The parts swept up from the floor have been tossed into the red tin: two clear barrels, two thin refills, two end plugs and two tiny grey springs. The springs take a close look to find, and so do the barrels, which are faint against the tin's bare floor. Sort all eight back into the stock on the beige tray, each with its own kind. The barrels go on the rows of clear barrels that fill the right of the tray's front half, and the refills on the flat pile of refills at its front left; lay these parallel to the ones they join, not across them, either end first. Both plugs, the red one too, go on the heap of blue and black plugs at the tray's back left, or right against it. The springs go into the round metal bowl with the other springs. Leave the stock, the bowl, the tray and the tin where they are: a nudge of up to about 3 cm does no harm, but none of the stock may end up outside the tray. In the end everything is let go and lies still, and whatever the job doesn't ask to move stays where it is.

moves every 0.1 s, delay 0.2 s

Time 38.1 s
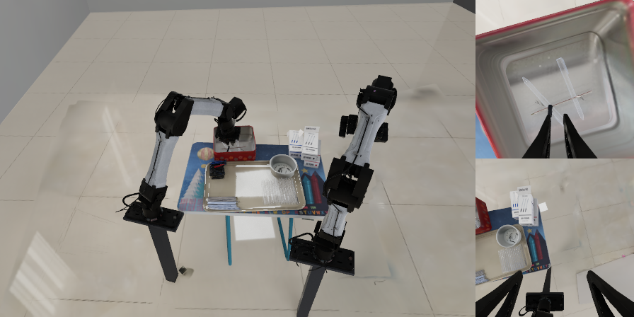C543 R599664452514588546597497475095 L491729520510595530598495481020

L491501506502496503500
L491501505501496503500
L492501504501497502500
L494501503
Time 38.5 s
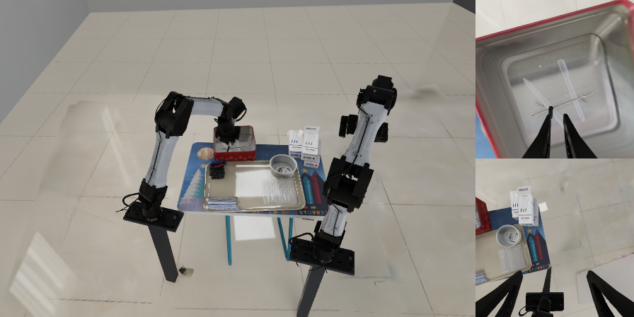C543 R599664452514588546597497475095 L490729521509595531598496482020

L497501501
L499502499
L500502498
L500501498
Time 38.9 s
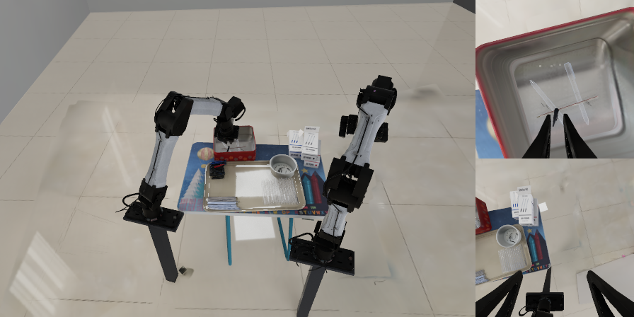C543 R599664452514588546597497475095 L489729522507595532599497485020

L500501498
L501502498
L500502498
L500502498
L500501498
L500501499
L500502499
L500507498498500501500
L500512497497500502500
L500516498497500503500
L499517498497500503500
L500511500
L500506501499499501500
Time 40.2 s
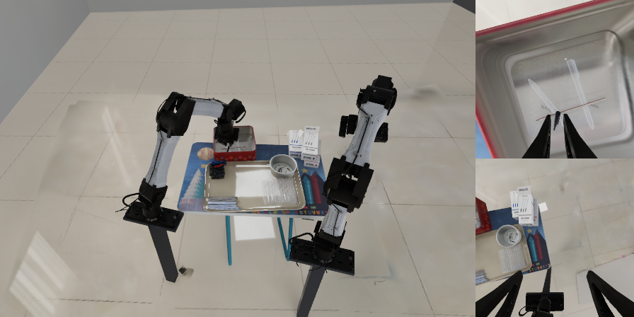C543 R599664452514588546597497475095 L488733522505595529599499485020

L501503502
L501505502499500501500
L501505502
L501505502
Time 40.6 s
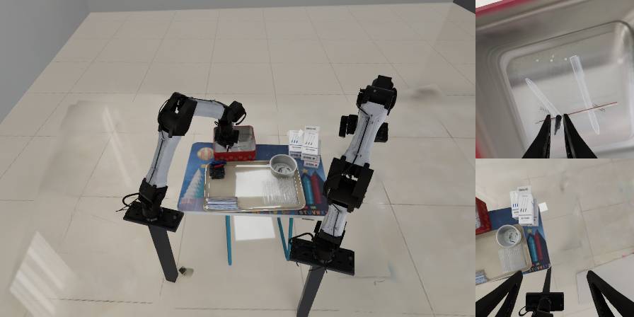C543 R599664452514588546597497475095 L488735521504596528599500485020

L500505501
L500505500
L500505500499500501481
L500505500499500501481
